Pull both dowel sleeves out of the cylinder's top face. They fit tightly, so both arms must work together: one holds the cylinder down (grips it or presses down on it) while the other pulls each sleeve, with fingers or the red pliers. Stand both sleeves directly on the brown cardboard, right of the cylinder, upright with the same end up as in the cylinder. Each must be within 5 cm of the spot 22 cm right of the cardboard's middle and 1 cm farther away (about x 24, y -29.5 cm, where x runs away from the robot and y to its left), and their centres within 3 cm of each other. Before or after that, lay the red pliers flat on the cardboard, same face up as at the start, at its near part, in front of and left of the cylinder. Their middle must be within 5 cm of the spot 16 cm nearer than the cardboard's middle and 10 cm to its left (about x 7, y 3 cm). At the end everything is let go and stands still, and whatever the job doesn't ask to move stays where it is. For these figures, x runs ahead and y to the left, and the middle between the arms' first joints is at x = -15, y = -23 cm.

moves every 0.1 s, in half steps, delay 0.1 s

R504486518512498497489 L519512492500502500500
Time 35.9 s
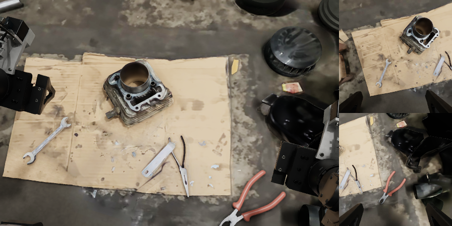C566 R561644291513588546596500472090 L432644328515589543596497471092

R510472533525498492489 L535524484498506500500
R512462544533496490482 L556536475499508502500
R511458549537494489488 L563530473504508501500
R507452546539494491493 L563526473508506500500
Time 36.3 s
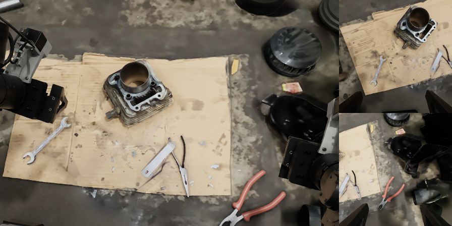C566 R564642295516584553596499473071 L441652324517592536594497465092

R506450542539494491490 L560526478510504500500
R505450540539494491490 L561528480510504500500
R505450538537494491494 L563530481510504500500
R503458528529496493500 L543516492510498500500
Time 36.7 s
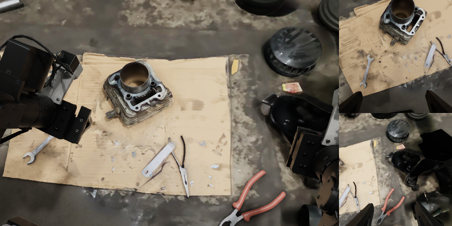C566 R565637302518574565597499474061 L453660317518593533590498457092

R500466518523496495500 L544514494510498498495
R498472509518496496500 L549518490510498498495
R497478503514496499500 L559530482508502498500
R496478501512498499500 L546518487508502498500
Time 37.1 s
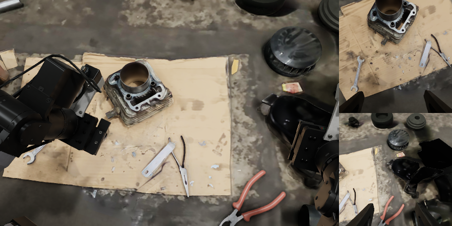C566 R566636303518571568597499475061 L460665314518593532589499454088

R496480501510498500500 L545518491509500496500
R494482499508498498500 L552522492507500496500
R496488501506498499500 L564536483506504499500
R498496500 L551524490
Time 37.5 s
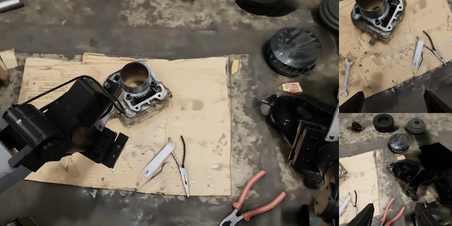C566 R565634303518568571597499476061 L468670310520593532586499450088

L552530492504500499500
L555534491504500499500
L566544484504504501500
L553534490
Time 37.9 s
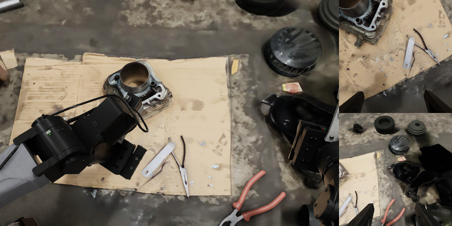C566 R565634303518567572597499476061 L477676306520593531584500446088

L553530492504502499500
L559530490504502499500
L570540482502506500500
L555534487
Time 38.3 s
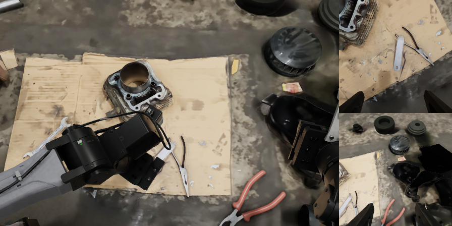C566 R565634303518567572597499476061 L486682302520594529581500442088

L555530489504502499495
L560530486504502499495
L575538476504506501500
L560524486
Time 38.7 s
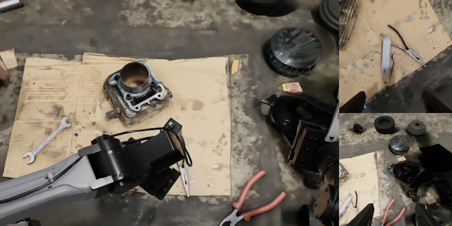C566 R565634303518568572597499476061 L494689298519595526579501438083

L566514491505504495500
L574506491504504493500
L590512483505508495500
L572508485505506495500
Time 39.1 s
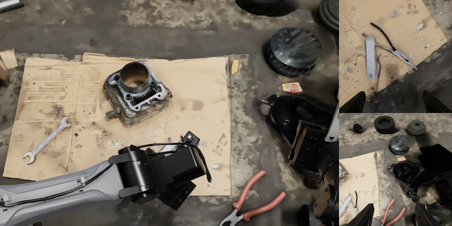C566 R565634303518568572597499476061 L503694294519595525576502435083

L572508485505506495500
L575506486503504495500
L592510480503506495500
L572508483503506495500
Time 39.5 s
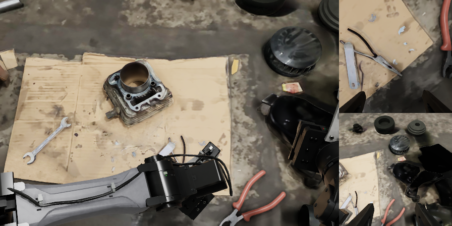C566 R565634303518568572597499476061 L514698290520595523573502431083

L569508480503506497500
L573506479501506498500
L590510473501508498500
L562512477502506500500
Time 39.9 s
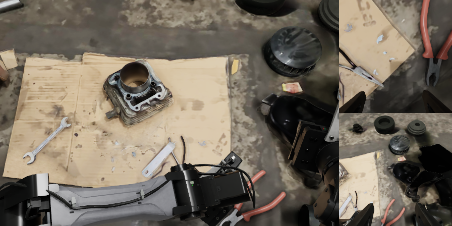C566 R565634303518568572597499476061 L527701285522595522569500427083

L553512479500506502500
L551508482500506502500
L559506480500506502500
L545512475499506506500
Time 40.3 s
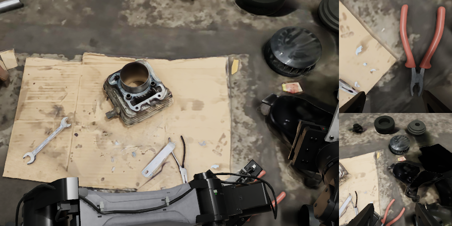C566 R565634303518568572597499476061 L535702283525594521567499425083

L530512479498506509500
L513510487500502508500
L510508489499502506500
L509508488499502506500
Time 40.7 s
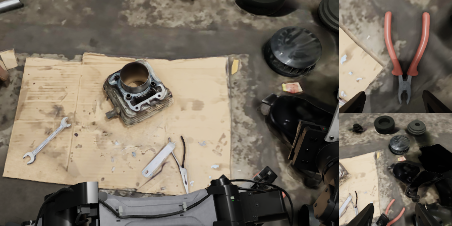C566 R565634303518568572597499476061 L540703281524595521565500424083

L515508486499502506500
L515508486499502506500
L511508487497502507500
L509508488497502507500
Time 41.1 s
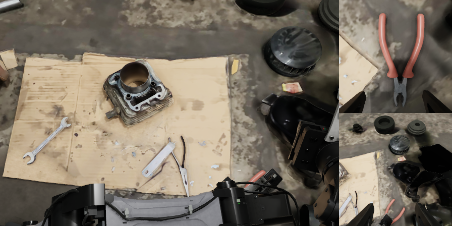C566 R565634303518568572597499476061 L543704279524595520564500423083

L508508490497502507500
L504508489497502507500
L500508490497502507500
L498506490499502506500
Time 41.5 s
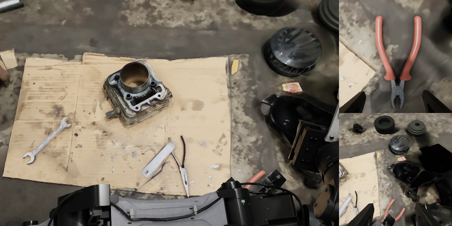C566 R565634303518568572597499476061 L543704279524595520564500423083

L498506490499502506500
L498506490499502506500
L498506492499502506500
L499506494
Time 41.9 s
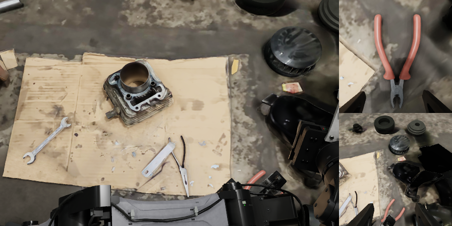C566 R565634303518568571597499476061 L544704278523595520563501423083

L497504497
L496502499
hold
hold
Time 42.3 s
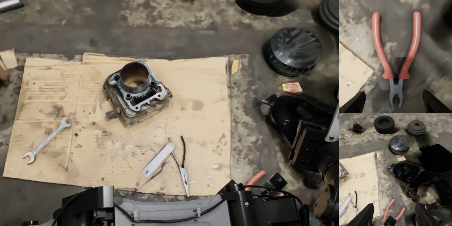C566 R565634303518568571597499476061 L543705278522596520563502422083

hold
hold
L506520501500500498487
L513540501500500498487
L513554501500500500489
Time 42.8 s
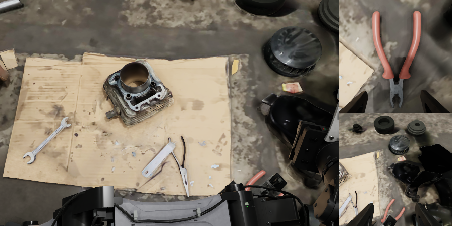C566 R565634303518568571597499476061 L544705278522596520563502422071

L513564501500500500495
L509562502
L506556501
L506552501
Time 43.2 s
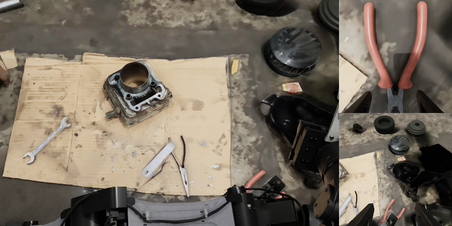C566 R565634303518568571597499476061 L544713278520596519563503422066

L509550502
L506538501
L506528501
L504518501
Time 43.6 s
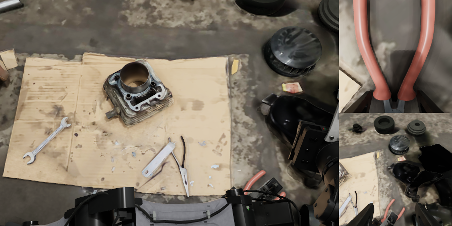C566 R565634303518568571597499476061 L545718278520596519563502422066

L502516500
L500516500500500498460
L498516500500500498460
L498516499500502498460
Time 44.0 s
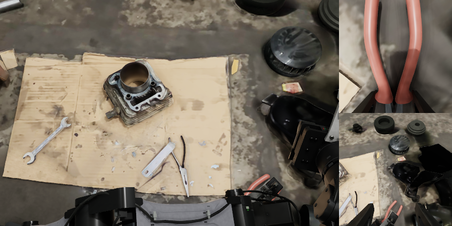C566 R565634303518568571597499476061 L545718279522596520563502423050

L498514499498502500460
L498514499498502500460
L498514499498502500460
L498490499
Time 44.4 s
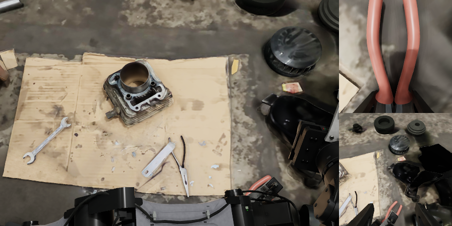C566 R565634303518568571597499476061 L546718279522595520563501423050

L496466499
L496434499
L496402499
L502402500
L514410505502500491490
L516424507504500489490
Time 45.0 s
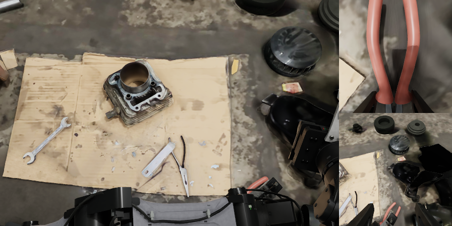C566 R565634303518568571597499476061 L543714277517597518563503422050

L514432507504500489490
L518432506503500487490
L524432507505500485490
L524436507505500485490
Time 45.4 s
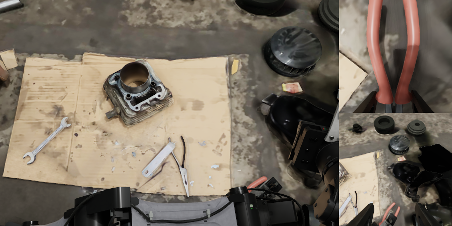C566 R565634303518568571597499476061 L543712277516597518563504422050

L518446506503500487490
L508458506504500489490
L503466505503500493490
L503478505503500495490
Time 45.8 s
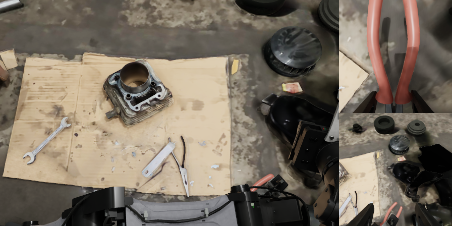C566 R565634303518568571597499476061 L545707278521596518563501422050

L501494504
L501506504
L501506504
L501506504
L501506504
L501506504
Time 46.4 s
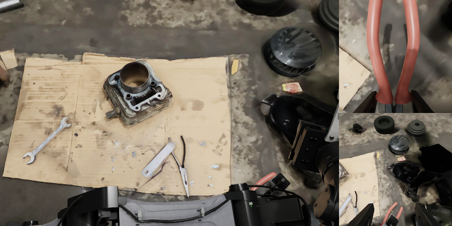C566 R565634303518568571597499476061 L545705278521596519563501422050

L500506502
L502506501
L502506500
L502506500
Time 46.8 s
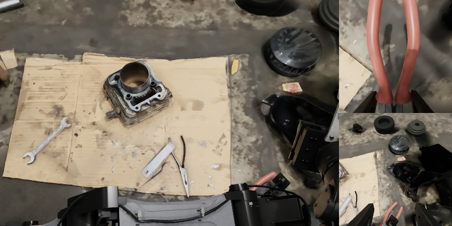C566 R565634303518568571597499476061 L544706278521596519563502422050

L477500507
L452494515
L425490522
L414476526500502498490
L419466533500502492490
L452472524499502488490
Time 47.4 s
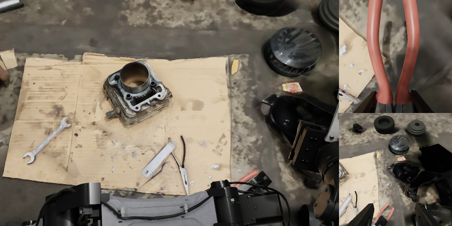C566 R565634303518568571597499476061 L531704281517596520562505422050

L451484518498502490490
L444496515496504493490
L422502518495504495490
L440500514495504495490
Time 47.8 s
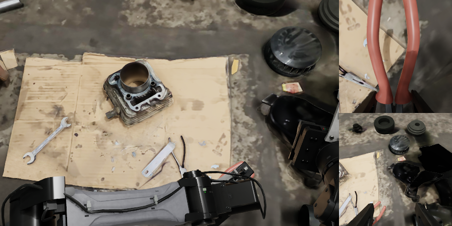C566 R565634303518568571597499476061 L521702285519596521562505422050

L444496513494504493490
L445500509494506491490
L425506512492506494490
L440506508493504496490
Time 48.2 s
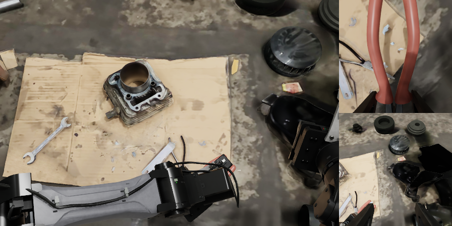C566 R565634303518568571597499476061 L510700289519596521562505422050

L445506509492504494490
L442508507492506494490
L424512508492506494490
L440510506493506496490
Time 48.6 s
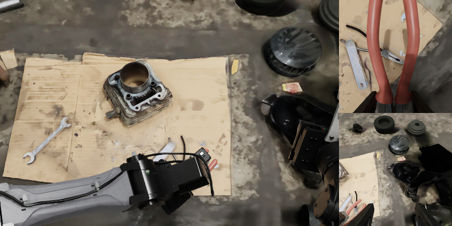C566 R565634303518568571597499476061 L497700293519596522563505422050

L444508505492506494490
L443510503492508494490
L423516506491508496490
L441514502491506496490
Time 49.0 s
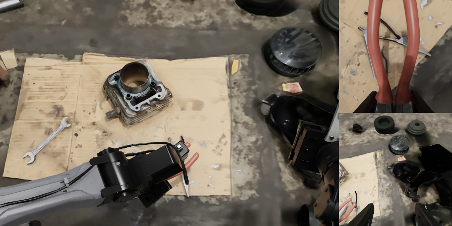C566 R565634303518568571597499476061 L487699297520595522562505422050

L445514501491508496490
L438518498489510496490
L420520500487510497490
L437518496489508498490
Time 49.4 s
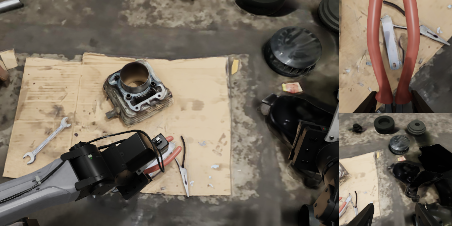C566 R565634303518568571597499476061 L477698301521595523563505423050

L440518491489512498490
L438522490487514497490
L422524492485512497490
L440522489485510497490
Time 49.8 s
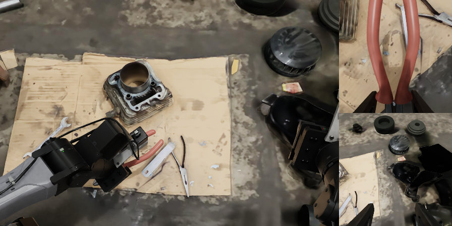C566 R565634303518568571597499476061 L465698305520595525563507423050

L445522486485514495490
L445522486484516493490
L431522487484516493490
L451522483486514493490
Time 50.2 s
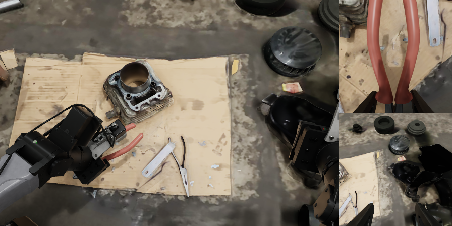C566 R565634303518568571597499476061 L453698309518595524564508423050

L456526480486518491490
L457532481485518489490
L441536487485516487490
L461532484487514487490
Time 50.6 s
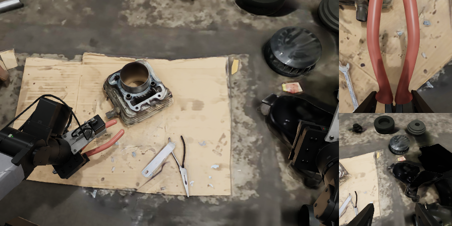C566 R565634303518568571597499476061 L438699312515596524564509424050

L475540481486518485490
L487548480484520483490
L488554482483516481490
L489552486486512483490
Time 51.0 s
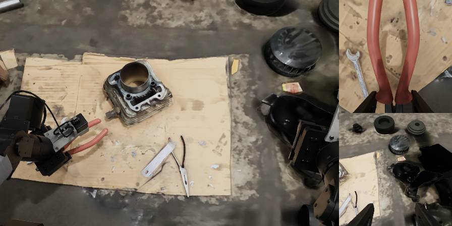C566 R565634303518568571597499476061 L431702312514597521561508421050

L502542489491514480490
L515540492493512479490
L520540491493510477490
L526542488493508477490
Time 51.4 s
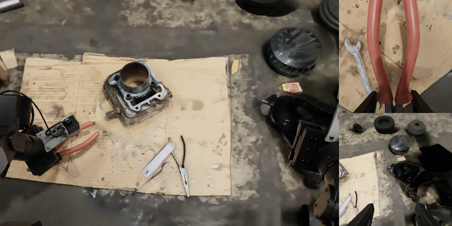C566 R565634303518568571597499476061 L427705313514597520559508420050

L525540486493506477490
L525540486493506477490
L525540486493506477490
L525538486491504478490
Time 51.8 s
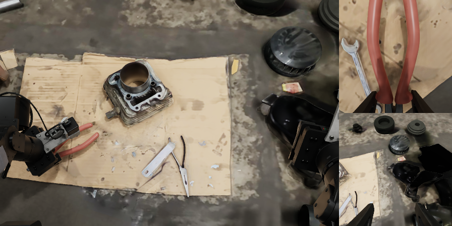C566 R565634303518568571597499476061 L425708314514597520558508419050

L529532485491504478490
L531526484491504478490
L533524482493504477490
L532524480491504478490
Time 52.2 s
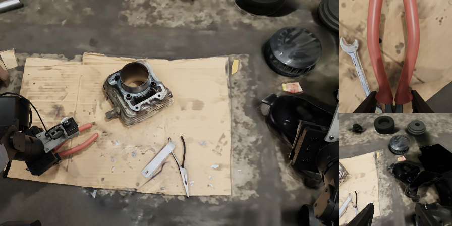C566 R565634303518568571597499476061 L425709314514597520558508419050

L532524480491502478490
L532524480490502476490
L530520481491502478490
L528510487495502481490
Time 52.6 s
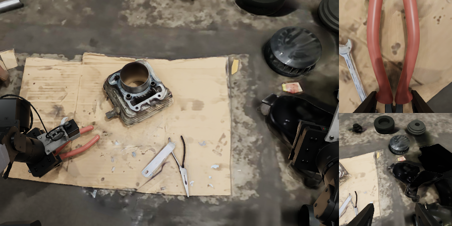C566 R565634303518568571597499476061 L426712312518597517558503419050

L524500496499502486490
L518496500502502489490
L512496499501502494490
L508498498
